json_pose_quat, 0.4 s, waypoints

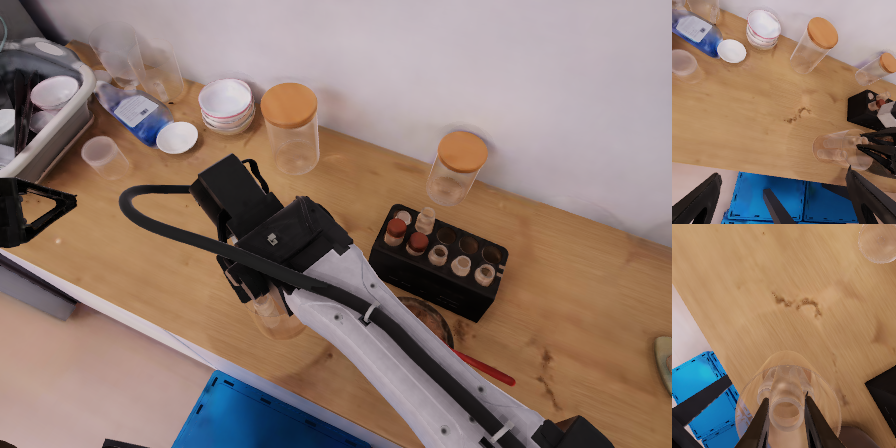R 306 151 181, 31 31 -90, 71 -71 -1, 25. L 278 385 310, 65 -27 -71, -5 -95 31, 92. Camera 102 9 703, 47 9 -88, 19 -98 0
{"right": {"position": [0.306, 0.151, 0.181], "rotation": [0.089, -0.901, -0.372, -0.207], "gripper": 0.025}, "left": {"position": [0.278, 0.385, 0.310], "rotation": [0.156, 0.924, 0.031, 0.347], "gripper": 0.092}}

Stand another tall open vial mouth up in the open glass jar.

{"right": {"position": [0.304, 0.147, 0.127], "rotation": [0.077, -0.907, -0.375, -0.175], "gripper": 0.013}, "left": {"rotation": [0.157, 0.924, 0.031, 0.347]}}
